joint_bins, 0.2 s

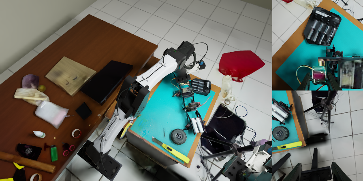R joints -16 69 76 -81 -1 -5, 221 -251 225, 28 -5 -96, -20 -98 0, 54. L joints -10 142 134 -59 18 35, 555 36 100, 33 -38 -87, -75 -66 0, 30. Camera 45 13 784, 40 26 -88, 54 -84 0

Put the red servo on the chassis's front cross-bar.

128 128 128 128 128 128 149 127 127 121 133 128 127 68
